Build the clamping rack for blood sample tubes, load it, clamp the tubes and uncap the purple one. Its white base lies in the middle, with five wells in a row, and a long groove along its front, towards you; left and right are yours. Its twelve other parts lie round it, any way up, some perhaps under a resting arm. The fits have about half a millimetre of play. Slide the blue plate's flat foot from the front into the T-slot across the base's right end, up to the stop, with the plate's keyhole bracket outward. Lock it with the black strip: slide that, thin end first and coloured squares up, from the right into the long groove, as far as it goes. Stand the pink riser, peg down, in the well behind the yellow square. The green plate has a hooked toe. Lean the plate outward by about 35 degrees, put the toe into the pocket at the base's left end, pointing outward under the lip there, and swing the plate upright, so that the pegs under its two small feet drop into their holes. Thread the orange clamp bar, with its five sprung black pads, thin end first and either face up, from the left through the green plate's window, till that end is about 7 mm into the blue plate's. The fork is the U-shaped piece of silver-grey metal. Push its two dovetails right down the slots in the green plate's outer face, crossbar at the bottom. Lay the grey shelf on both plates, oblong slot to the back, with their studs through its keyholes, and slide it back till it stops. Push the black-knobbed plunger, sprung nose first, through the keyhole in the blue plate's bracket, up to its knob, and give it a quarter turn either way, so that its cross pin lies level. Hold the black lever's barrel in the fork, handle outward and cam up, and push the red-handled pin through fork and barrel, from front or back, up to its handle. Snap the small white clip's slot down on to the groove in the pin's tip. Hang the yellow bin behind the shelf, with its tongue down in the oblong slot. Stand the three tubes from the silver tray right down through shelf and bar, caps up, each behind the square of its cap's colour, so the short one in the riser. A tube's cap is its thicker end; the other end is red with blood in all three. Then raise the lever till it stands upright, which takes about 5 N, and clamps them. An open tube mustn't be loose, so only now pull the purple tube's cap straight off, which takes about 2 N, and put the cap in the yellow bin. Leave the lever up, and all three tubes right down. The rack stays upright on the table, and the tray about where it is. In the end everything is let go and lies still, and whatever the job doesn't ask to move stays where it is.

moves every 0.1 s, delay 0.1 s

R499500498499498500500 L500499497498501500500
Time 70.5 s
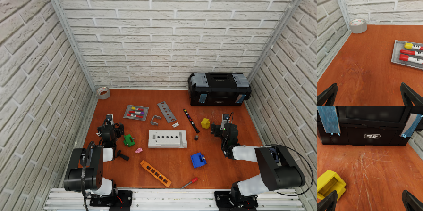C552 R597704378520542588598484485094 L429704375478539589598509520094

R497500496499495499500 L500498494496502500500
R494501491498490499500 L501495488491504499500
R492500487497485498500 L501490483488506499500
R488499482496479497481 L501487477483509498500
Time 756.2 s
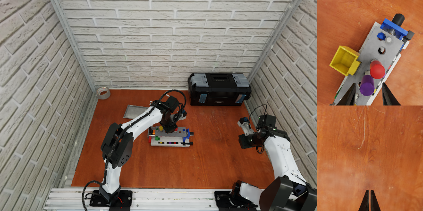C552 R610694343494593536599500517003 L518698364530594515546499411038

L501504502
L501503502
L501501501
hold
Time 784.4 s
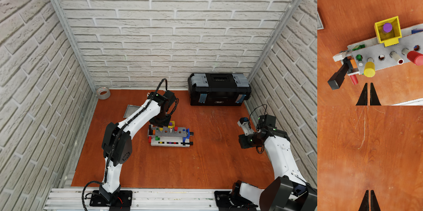C552 R610694343494593536599500517003 L503690363505599511595498469003

L502499505503498500500
L501499504503498501500
L501499503502498501500
L501499503
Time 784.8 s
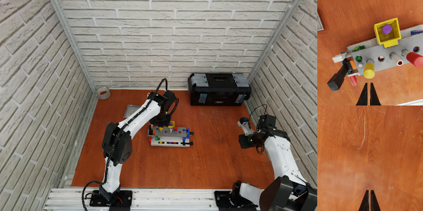C552 R610694343494593536599500517003 L503690363506599511595498469003

L500499503
L501499503
L501499503
L500499503
L501499503
L501499503
L500499503
L501499503
L501499503
L501499503
L501499503
L500499503
L501499503
L501499502
L501498502
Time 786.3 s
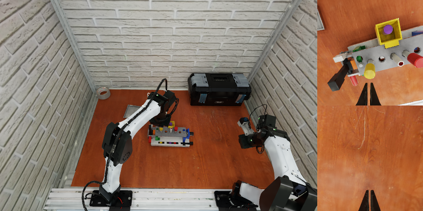C552 R610694343494593536599500517003 L503691363505599512595499470003

L501498502
L501498502
L501498502
L501498502
L501498502
L501498502
L501498502
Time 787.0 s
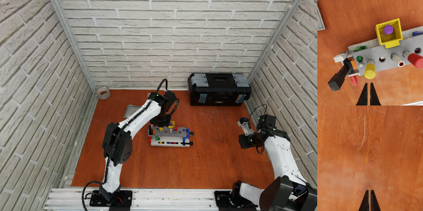C552 R610694343494593536599500517003 L503691363504599512596499471003

L501498502
L501499501
hold
hold
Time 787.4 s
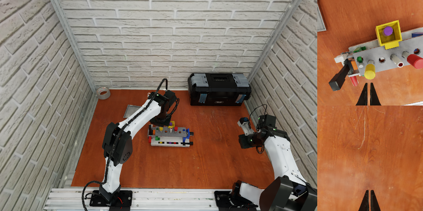C552 R610694343494593536599500517003 L503690364504599513596500471003

hold
L501501500
L501502500
L501504501
L500506500
L500508500
L499510499
L499512498
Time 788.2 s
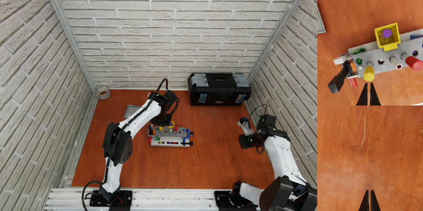C552 R610694343494593536599500517003 L504690365505599514596499471003

L498512497
L498512497
L498512497
L498511496498500501500
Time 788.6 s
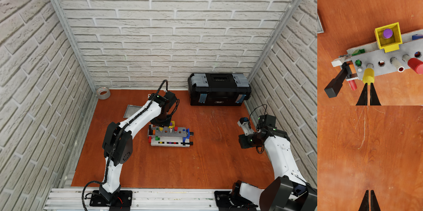C552 R610694343494593536599500517003 L504693365505599514596499471003

L497510496
L497510496497500501500
L496512495496501502500
L497511495496500502500
